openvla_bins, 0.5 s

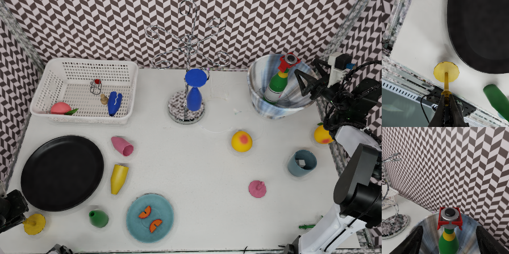R 357 -180 796, -53 -76 39, 85 -46 27, 75. L -451 243 691, -4 48 87, 78 -53 33, 7. Camera 851, 3 -49 -87

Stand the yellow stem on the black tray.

128 128 127 128 127 127 204 128 126 129 128 128 128 0
